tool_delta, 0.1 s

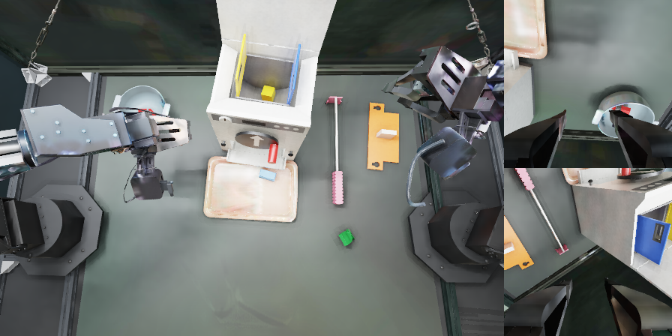R 225 425 215, -41 83 38, -81 -52 27, 35. L -195 581 204, -2 96 29, -100 1 -8, 49. Camera 703, -1 98 22, 100 1 0

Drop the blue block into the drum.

R500500500500500500501 L545438489507492522501
